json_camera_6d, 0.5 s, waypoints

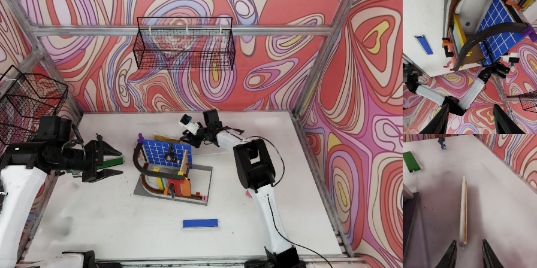R -82 11 1041, -82 9 57, 33 -73 60, 27. L -251 87 679, 66 17 73, -18 -91 38, 51. Camera 872, 0 -64 -77
{"right": {"position": [-0.082, 0.011, 1.041], "rotation": [-0.471, -0.674, -0.569, 0.329, -0.732, 0.596], "gripper": 0.027}, "left": {"position": [-0.251, 0.087, 0.679], "rotation": [-0.726, 0.384, 0.570, -0.181, -0.907, 0.381], "gripper": 0.051}}

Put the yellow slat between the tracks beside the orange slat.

{"right": {"position": [-0.094, 0.023, 1.050], "rotation": [-0.479, -0.673, -0.564, 0.322, -0.732, 0.600], "gripper": 0.029}, "left": {"position": [-0.251, 0.087, 0.680], "rotation": [-0.726, 0.383, 0.571, -0.181, -0.908, 0.379], "gripper": 0.051}}
